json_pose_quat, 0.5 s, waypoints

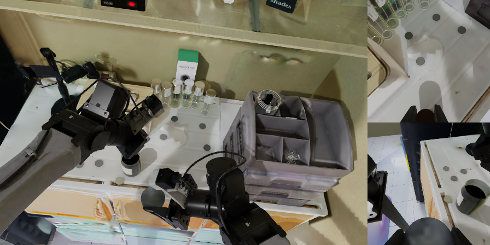R 170 16 126, 15 88 -44, 98 -18 -2, 53. L 323 64 126, 46 -44 -78, -71 -70 -2, 22. Camera -8 -2 698, 56 -5 -82, 8 -99 12
{"right": {"position": [0.170, 0.016, 0.126], "rotation": [0.346, -0.656, -0.538, -0.400], "gripper": 0.053}, "left": {"position": [0.323, 0.064, 0.126], "rotation": [0.119, 0.868, -0.367, 0.313], "gripper": 0.022}}

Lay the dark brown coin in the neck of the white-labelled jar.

{"right": {"gripper": 0.013}, "left": {"position": [0.271, 0.114, 0.129], "rotation": [0.179, 0.808, -0.484, 0.283], "gripper": 0.017}}
